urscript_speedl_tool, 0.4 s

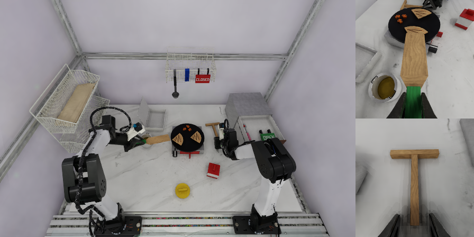R 260 874 583, -12 64 76, 99 0 15, 40. L -175 741 474, 75 61 27, 34 0 -94, 18. Camera 890, 1 76 65, 100 -1 0

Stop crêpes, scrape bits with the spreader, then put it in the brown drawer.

speedl(in_tool([-0.011, 0.000, 0.028, 0.00, 0.02, 0.00]), a=5) # right
rq_move(146) # right
speedl(in_tool([0.000, 0.000, 0.000, 0.00, 0.00, 0.00]), a=5) # left
rq_move(255) # left
